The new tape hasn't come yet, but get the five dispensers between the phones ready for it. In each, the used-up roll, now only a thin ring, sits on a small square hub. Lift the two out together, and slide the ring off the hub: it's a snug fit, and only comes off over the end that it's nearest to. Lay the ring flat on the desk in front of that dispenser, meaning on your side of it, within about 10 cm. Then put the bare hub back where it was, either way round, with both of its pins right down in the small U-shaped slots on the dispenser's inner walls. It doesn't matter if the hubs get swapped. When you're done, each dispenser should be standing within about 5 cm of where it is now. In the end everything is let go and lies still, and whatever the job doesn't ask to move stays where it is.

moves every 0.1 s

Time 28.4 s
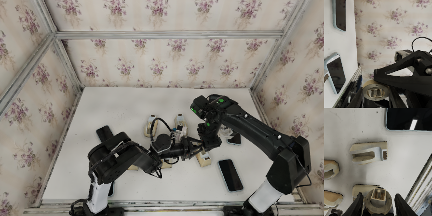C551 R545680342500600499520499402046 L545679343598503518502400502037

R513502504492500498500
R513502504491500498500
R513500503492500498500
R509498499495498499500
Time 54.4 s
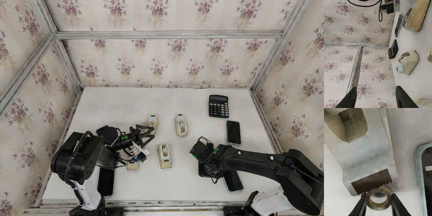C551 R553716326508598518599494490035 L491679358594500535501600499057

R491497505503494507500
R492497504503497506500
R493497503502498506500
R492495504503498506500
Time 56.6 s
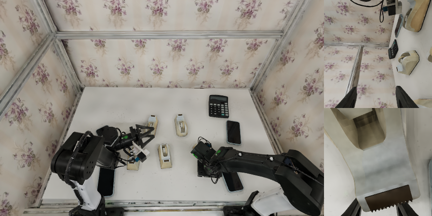C551 R551718327501598521600500494048 L491679358594500535501600499057

R500503499
R500502500
hold
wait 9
R500496500500498500495
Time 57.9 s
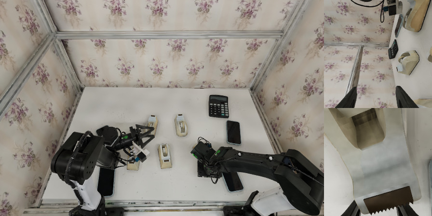C551 R551718327502598521600499494048 L491679358594500535501600499057

R500490500500496500495
R500474500500490499500
R499458501500485500500
R495443509502478501500
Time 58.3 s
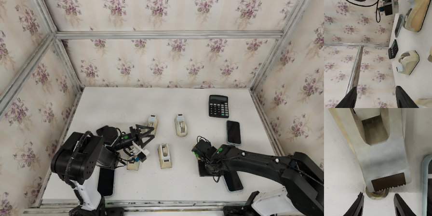C551 R551712328500598520600499503044 L491679358594500535501600499057

R493439514502471500500
R490452525500462498500
R486464535499455496500
R479479550499448496500
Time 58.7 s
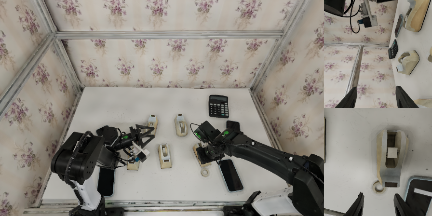C551 R547698339493597521594499535044 L491679358594500535501600499057

R472488560500442496500
R467491567501438498500
R464490570502435500500
R463489570502434501500
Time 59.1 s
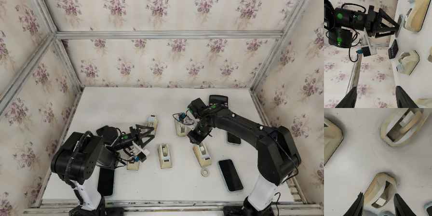C551 R539697360488598515567497574044 L491679358594500535501600499057

R465489567502434501500
R470494556500440500500
R476498545498445499500
R486504525495458498500
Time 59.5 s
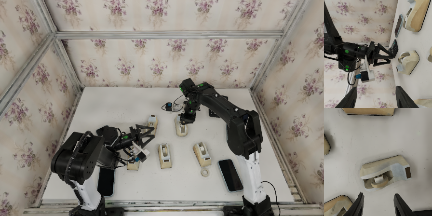C551 R527696389480597511511492599044 L491679358594500535501600499057

R494508509493468498500
R502508493492480498500
R504504488493488499500
R503500488495494500500
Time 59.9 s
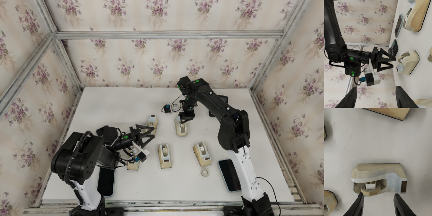C551 R526700391481598503491495599044 L491679358594500535501600499057

R501497492496497501500
R500497493497498501500
R500497493497499501500
R500497494497499501500
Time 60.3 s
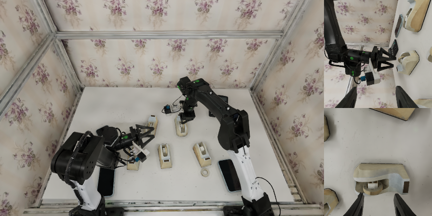C551 R526700390481598501489497599044 L491679358594500535501600499057

R500497495
R500497497
R499498500
R500499501
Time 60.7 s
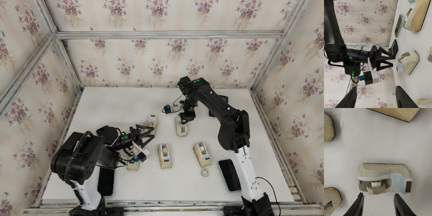C551 R526699389481598499488498599044 L491679358594500535501600499057

hold
R500502500
R500502500
hold
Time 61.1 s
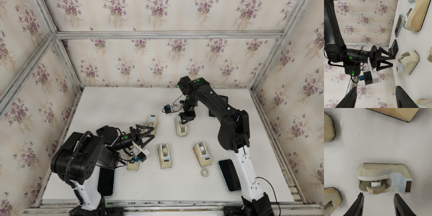C551 R526699389480598499488499599044 L491679358594500535501600499057

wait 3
R498501500
R497502499
R497509499499500500500
R498515498497500499500
R499521497496500498500
R499524496495500498500
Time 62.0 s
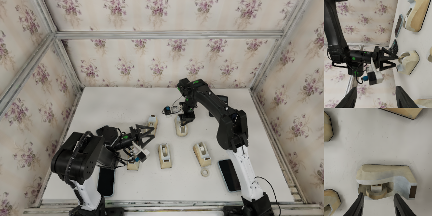C551 R526703389482598496488502599044 L491679358594500535501600499057

R498519496496500498500
R498515497497500499500
R498510498
R498507498
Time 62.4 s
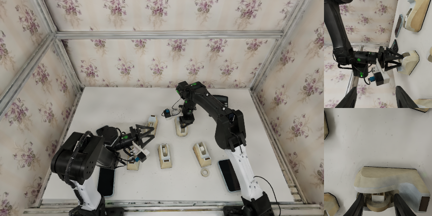C551 R527707388483598493488505599044 L491679358594500535501600499057

R498504498
R498503498
R498503497
R498502497
R498503497
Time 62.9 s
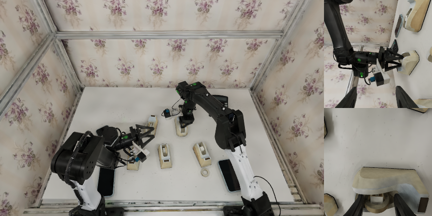C551 R527708389483598493488505599044 L491679358594500535501600499057

R499502497
R500502498
hold
hold
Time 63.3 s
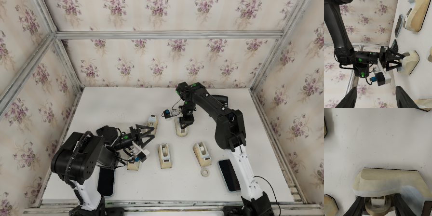C551 R527708388483598493488506599044 L491679358594500535501600499058

hold
hold
R500499500500500499485
R500499500500500499485
R501498501501500499492
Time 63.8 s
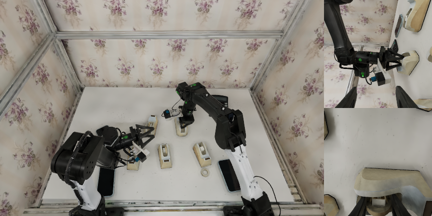C551 R527708388483598492488506599035 L491679358594500535501600499058

R501499502501500499494
R501499502501500499494
R500500500500500500494
R500500500500500500505
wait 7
R501494499500503500500
R501489498500506500500
R503474494500515499500 L502500498500499500500
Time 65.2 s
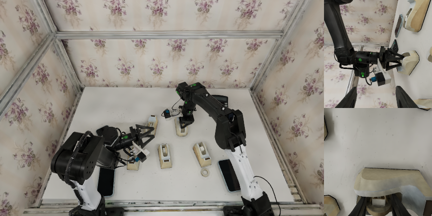C551 R527708388483598492492507599035 L491679358594500535501600499058

R505459491500522499500 L504500497500498500500
R508446483501533499500 L511499492500494500500
R510437476502541499500 L517499487500490500500
R511444468502548498500 L524497481501485500500
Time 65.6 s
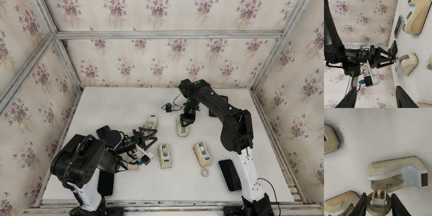C551 R529697382483598496522508597035 L496679354592500538500600498058

R509457468503553498500 L526496482501480500500
R507473466503557498500 L526496484501476500500
R507481467504560498500 L524496488501472500500
R506483469505562498500 L520498492501470500500
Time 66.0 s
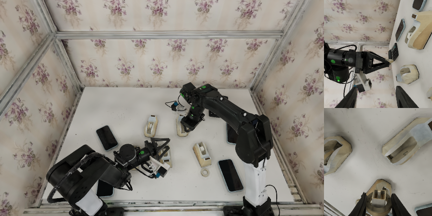C551 R532690367489599502568506573035 L509678343587500549500600499058

R507480471507564499500 L517499494501468501500
R507479472507564499500 L515498495501467501500
R509480470507565499500 L515496496501467500500
R510482469507564499500 L517492497502467499500
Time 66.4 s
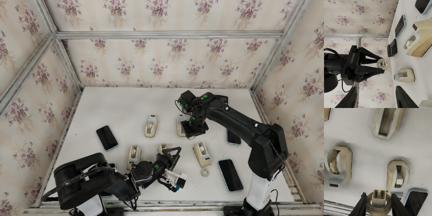C551 R533685356496600509597502523035 L520679334575502566498600499058

R512484466505564498500 L518493498501467499500
R511485467505558498500 L516496503501469500500
R510486469504553498500 L514497508501472500500
R509490475504540497500 L509499515500478500500
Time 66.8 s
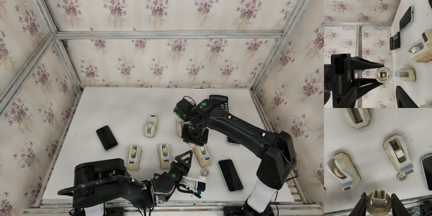C551 R532682345503599511596500471035 L530677332559501581499600500058

R508492481504530498500 L505500517500484500500
R508494489504518498500 L501500514500490500500
R508495494504511498500 L501501510500494500500
R507494498504506498500 L500501507500496500500
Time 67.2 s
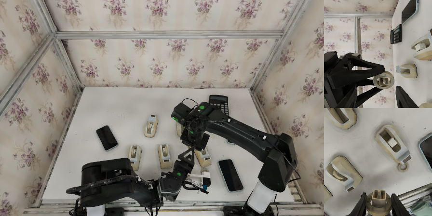C551 R532682341506599510589499454035 L531677334552501585498600500058

R507494499504503498500 L500500506500497499500
R506494500503501498500 L500499505
R506494500503501499500 L501499505
R506494500503500499500 L501499505
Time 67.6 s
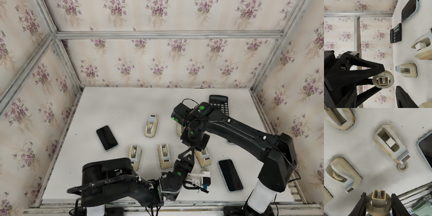C551 R533681341507599510588499452035 L531678335551501586497600500058

R505494500503500499500 L501499504
R504496500 L500499502
R502500500 L500498501
R501502500 L500498500
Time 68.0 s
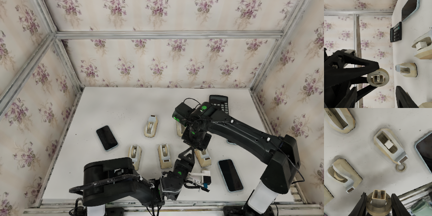C551 R534680341508599513588499452035 L531678336550501587497600500058

R500502500 L500498500
L500498500
L500498500
hold
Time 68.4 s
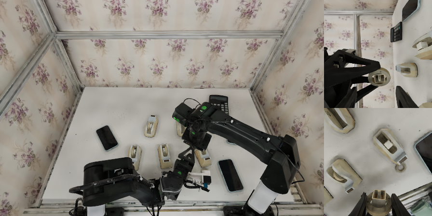C551 R534680341508599513588499452035 L531678336549501587498600500058

hold
hold
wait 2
L500502501
L499505503
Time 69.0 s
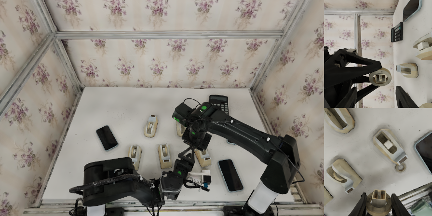C551 R534680341508599513588499452035 L531677336549500587499600500058

L499506504
L500506503
R499501499 L500504501500501501494
R498501499 L501502499500501501494
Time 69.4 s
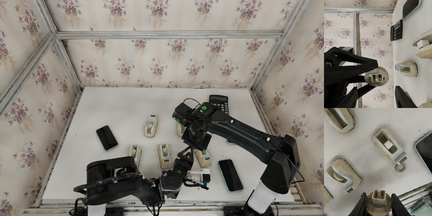C551 R534680341508599513588499452035 L530679338548501588499600500054

R496501496 L501501498
R494501494 L501502498
R492501492 L501501498
R492501491 L501501498
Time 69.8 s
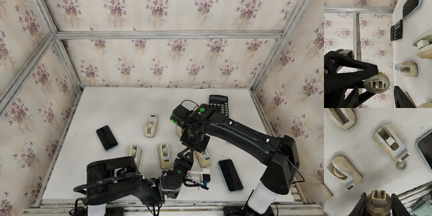C551 R532680339508599513588499453035 L530679338548501588499600500052

R494500493 L501501498
R496500495 L501501498
R499500497 L501501499
R499500499
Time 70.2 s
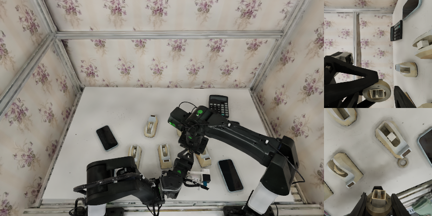C551 R530680337508599513588500453035 L530679338548501588499600500052

hold
hold
hold
hold
L499501500500500500474
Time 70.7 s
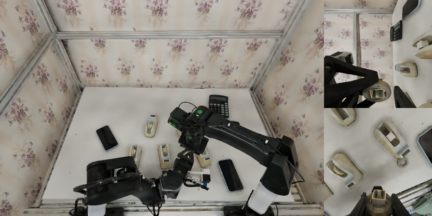C551 R531680337508599513588499452035 L531679338549501587498600500046

L500501500500500500474
L500500500501500500487
L500498500501500499491
L499498500501500499491
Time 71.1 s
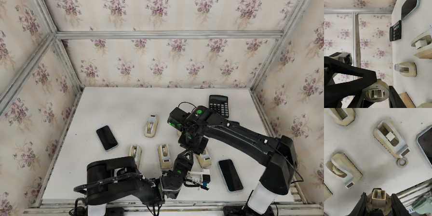C551 R531680337509599513588498452035 L531679338549501587498600500036

L500499500501500499491
hold
hold
R499500500500500501514
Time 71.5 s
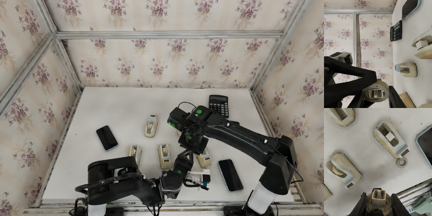C551 R531680337509599513588498452037 L531679338549500587498600500036

R499500501500500501508
R502500506494500503500
R506499511488500505500
R507499512487500505500 L499503500
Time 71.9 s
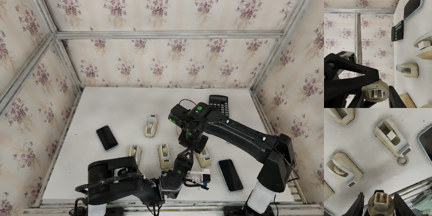C551 R531680340506600507587498450044 L531678338548499588500600501036

R509500509488499504500 L499503499
R505500500491496503500 L500503499
R503500495494495502500 L499503500
R502500494496496501500 L499503500
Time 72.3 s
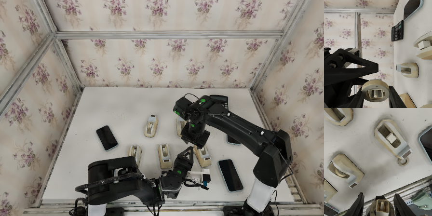C551 R532680342503600500586498450044 L531678338549499587499600501036

R502500495497497500500 L499503500
R503500496498497499500
R503500496498498499500
R503500497
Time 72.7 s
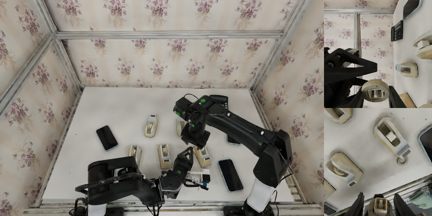C551 R532680341503600499587497451044 L530679338549500587499600501036

R502500498
hold
hold
hold
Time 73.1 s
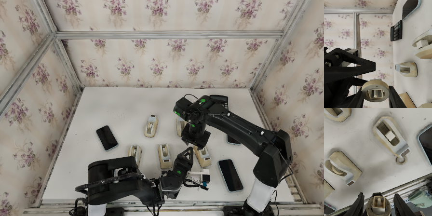C551 R532680341503600498588496452044 L530679338549500587498600501036

hold
R499500499500500500484
R497500497500500500484
R494500494500500500491
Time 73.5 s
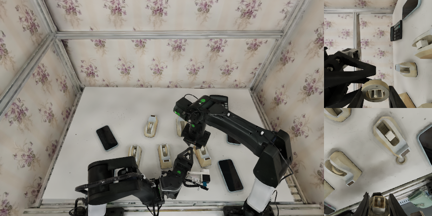C551 R532680341503600498588496452028 L530679338549500587499600501036

R492500493
R493500493
R495500496
R498500498500502500480
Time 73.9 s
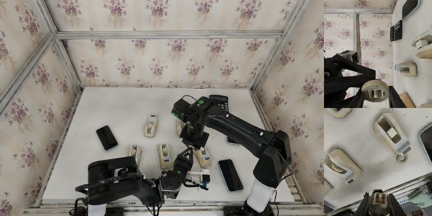C551 R531680339504600498588496453023 L530679338548500587498600500036

R498500498500502500480
R497500499500502501490 L501498500
R497500498500502501491 L501498500
R497500498500502501491 L501498500
R497500499500502501491 L501498500
R497500499 L501498500
R497500499 L501498500
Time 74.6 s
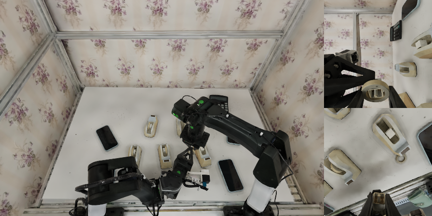C551 R532680339504600498588495453018 L530680337549501587498600500036

R497500500 L500498500
R497500500 L500498499
R499500504 L497498496
R501500507 L495498492
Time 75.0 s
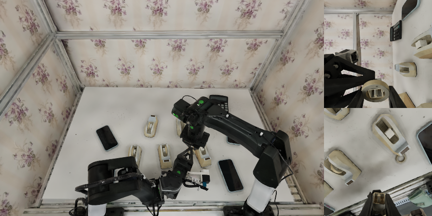C551 R532680339505600498587495452018 L530680337549501587498600500036

R503501511 L493498488
R506500516 L490498484
R512502527501493501490 L490499487497497497490
R521503540503488500490 L491499490493494494490
